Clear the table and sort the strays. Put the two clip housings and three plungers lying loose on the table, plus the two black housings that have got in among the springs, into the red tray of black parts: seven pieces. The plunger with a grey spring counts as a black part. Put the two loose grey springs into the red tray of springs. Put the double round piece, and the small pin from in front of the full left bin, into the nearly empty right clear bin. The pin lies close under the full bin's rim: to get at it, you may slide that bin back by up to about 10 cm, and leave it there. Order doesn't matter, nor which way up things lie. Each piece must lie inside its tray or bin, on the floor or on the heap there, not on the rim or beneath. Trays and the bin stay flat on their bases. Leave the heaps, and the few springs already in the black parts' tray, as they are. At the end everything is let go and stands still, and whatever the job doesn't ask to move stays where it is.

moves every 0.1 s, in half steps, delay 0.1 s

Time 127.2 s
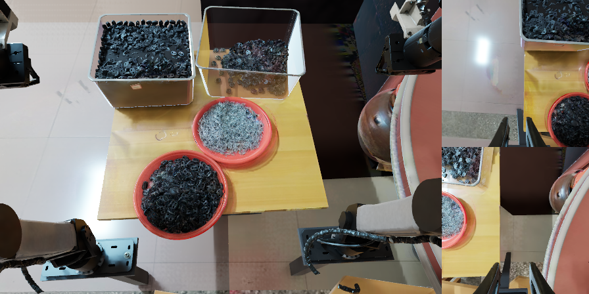C560 R583606355499589545600498506032 L409604344498588547600498508020

R496492492
hold
hold
hold
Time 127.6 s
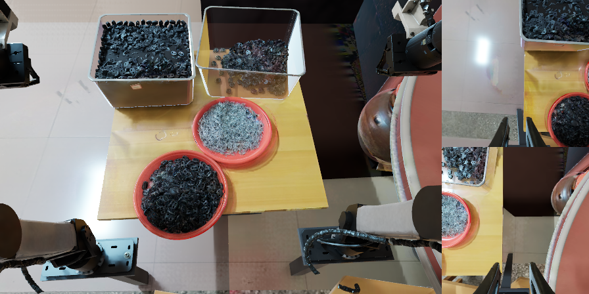C560 R582605354498589546600499506032 L409604344498588547600498508020

hold
hold
hold
hold
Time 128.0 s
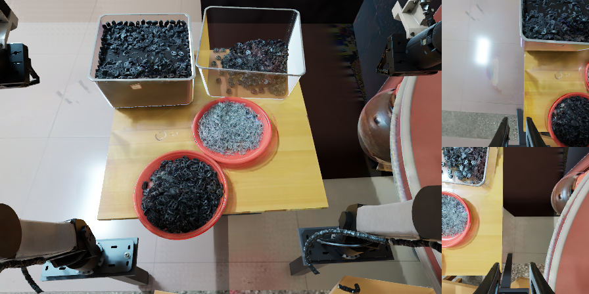C560 R582605354498589546600499507032 L409604344498588547600498508020

hold
hold
hold
hold
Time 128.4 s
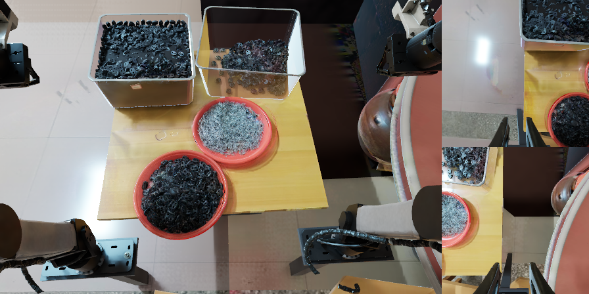C560 R582605354498589546600499507032 L409604344498588547600498508020

hold
hold
hold
